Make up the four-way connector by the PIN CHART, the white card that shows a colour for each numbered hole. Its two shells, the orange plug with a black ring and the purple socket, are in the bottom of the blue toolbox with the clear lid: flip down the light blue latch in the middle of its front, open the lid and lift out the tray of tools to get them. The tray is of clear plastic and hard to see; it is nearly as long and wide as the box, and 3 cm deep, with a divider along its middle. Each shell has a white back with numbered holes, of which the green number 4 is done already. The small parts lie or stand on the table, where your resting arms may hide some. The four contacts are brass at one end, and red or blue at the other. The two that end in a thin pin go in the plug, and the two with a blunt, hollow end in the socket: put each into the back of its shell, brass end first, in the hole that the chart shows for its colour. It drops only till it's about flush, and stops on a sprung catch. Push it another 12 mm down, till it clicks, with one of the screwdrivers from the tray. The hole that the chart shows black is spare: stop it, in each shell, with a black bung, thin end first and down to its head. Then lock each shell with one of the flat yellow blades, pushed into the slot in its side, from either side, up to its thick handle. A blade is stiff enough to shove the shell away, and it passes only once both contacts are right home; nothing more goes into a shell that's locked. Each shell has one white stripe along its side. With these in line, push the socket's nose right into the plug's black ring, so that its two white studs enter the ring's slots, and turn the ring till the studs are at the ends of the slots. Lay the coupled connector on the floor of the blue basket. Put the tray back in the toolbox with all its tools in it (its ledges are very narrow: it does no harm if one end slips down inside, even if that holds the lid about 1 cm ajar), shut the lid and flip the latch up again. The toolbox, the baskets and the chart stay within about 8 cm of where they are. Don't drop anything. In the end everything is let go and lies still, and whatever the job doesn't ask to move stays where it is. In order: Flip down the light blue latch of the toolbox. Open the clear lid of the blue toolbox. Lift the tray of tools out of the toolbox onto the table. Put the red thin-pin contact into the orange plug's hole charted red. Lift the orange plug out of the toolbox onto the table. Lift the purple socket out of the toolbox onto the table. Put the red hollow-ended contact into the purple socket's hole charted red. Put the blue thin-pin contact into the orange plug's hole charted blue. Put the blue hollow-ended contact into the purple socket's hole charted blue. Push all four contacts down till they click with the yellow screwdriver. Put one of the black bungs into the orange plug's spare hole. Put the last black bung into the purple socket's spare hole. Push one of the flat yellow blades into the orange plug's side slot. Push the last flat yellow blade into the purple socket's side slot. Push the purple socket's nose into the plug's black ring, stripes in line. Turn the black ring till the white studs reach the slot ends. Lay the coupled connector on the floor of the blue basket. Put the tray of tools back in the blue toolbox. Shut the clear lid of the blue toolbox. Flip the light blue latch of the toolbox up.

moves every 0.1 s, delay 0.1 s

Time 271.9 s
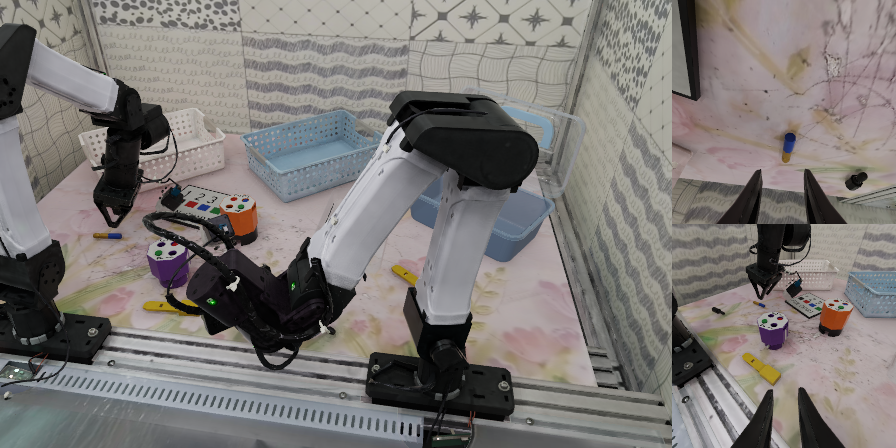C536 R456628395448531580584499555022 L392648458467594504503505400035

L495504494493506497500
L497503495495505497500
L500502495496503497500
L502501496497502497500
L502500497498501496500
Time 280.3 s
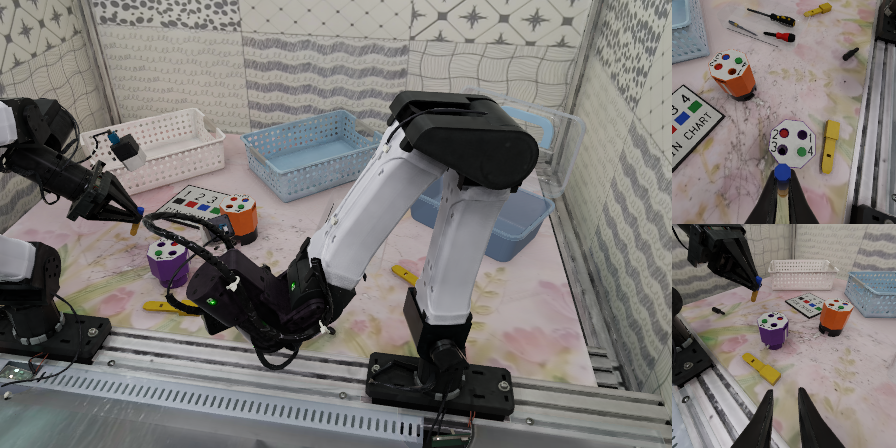C536 R456628395448531580584499555022 L419625428572569513520498402010

L502496500
L501498500
hold
hold
hold
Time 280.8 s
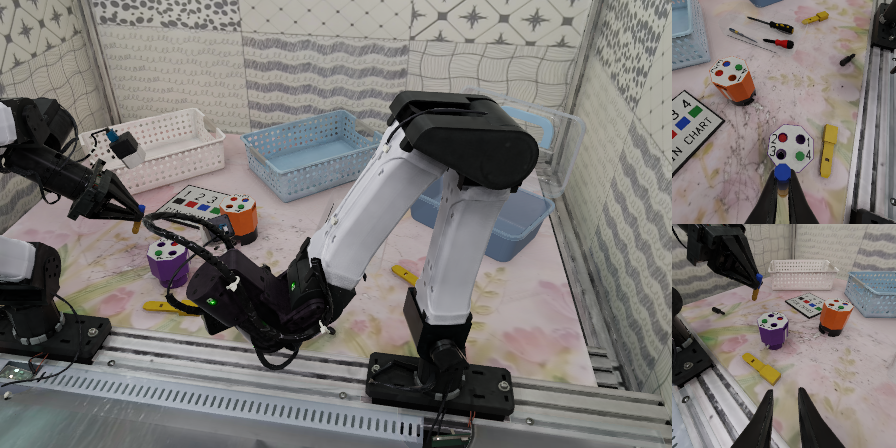C536 R456628395448531580584499555022 L419624428573567513520497402010

L502499501502500497490
L503498502503500493490
L505499502503500489490
L506501501503500487490
L507502500503500486490
L507500501504501486490
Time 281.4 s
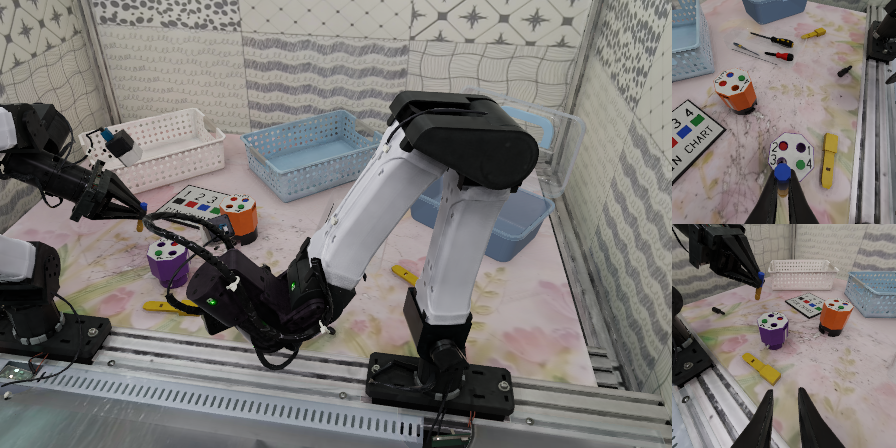C536 R456628395448531580584499555022 L421624428579559515520497402010

L507499502505501486490
L507499502505501486490
L507499502505501486490
L507499502505500485490
L505499502505500486490
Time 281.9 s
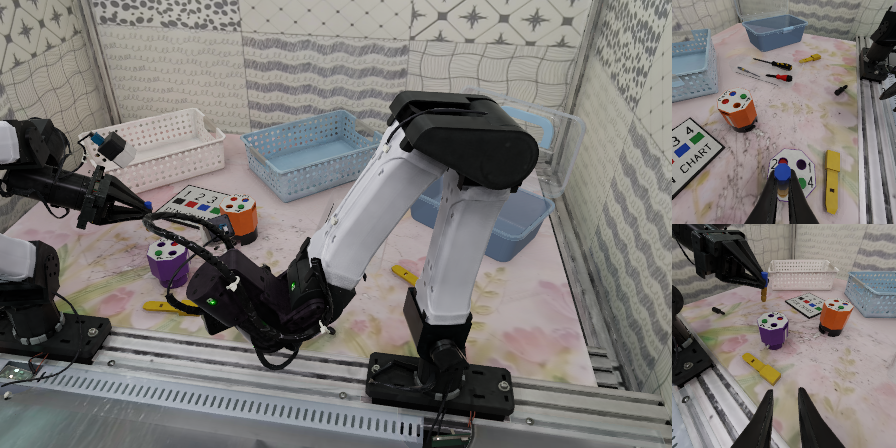C536 R456628395448531580584499555022 L424623429589543517519499402010

L504500502504500487490
L503503502503500491490
L503508501502500494490
L502509501501500497490
L501510500
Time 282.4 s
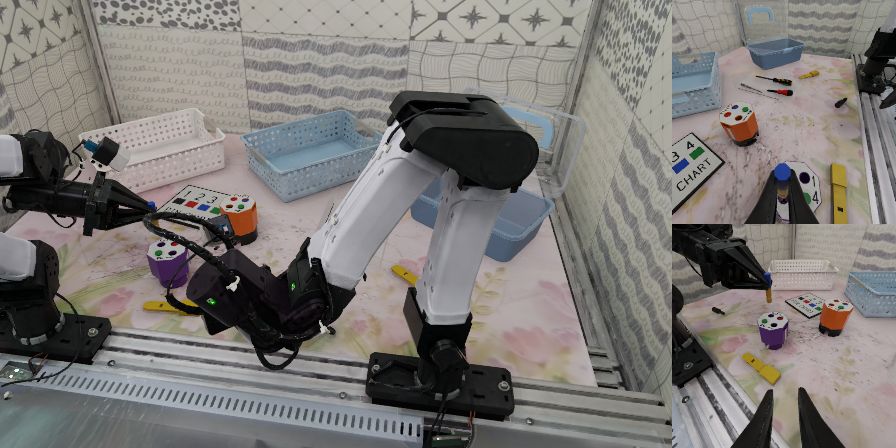C536 R456628395448531580584499555022 L425624429593533518519501402010

L500510500
L500512499
L500510498
L500510498
L500511498
